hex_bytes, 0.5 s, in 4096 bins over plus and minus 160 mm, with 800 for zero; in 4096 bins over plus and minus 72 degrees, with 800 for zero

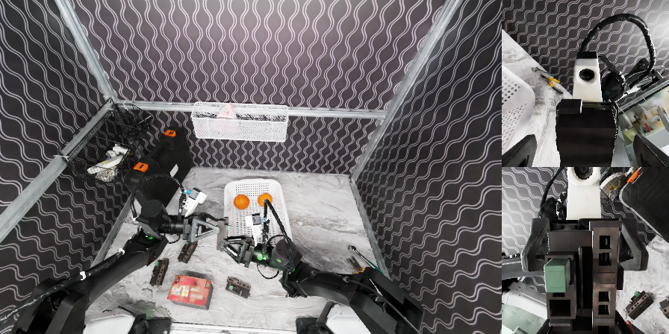R -71 628 268, -96 -13 24, 5 77 63, 41. L -95 598 306, 100 0 -5, -4 -77 -63, 81. Camera 884, 1 73 68, 100 -1 0

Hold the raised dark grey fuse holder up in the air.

800800800800800800FFF7CB84F8887CD7D67FE1FC
